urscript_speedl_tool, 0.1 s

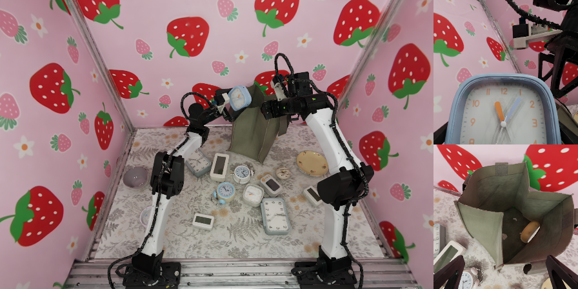R 217 557 667, -25 65 72, 94 -1 34, 95. L 76 537 699, 89 -33 30, 43 47 -77, 90. Camera 886, -2 76 65, 100 2 0

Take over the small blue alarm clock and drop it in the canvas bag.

speedl(in_tool([0.000, 0.000, 0.000, 0.00, 0.00, 0.00]), a=5) # right
rq_move(0) # right
speedl(in_tool([-0.002, -0.002, 0.006, -0.02, 0.02, 0.03]), a=5) # left
rq_move(121) # left
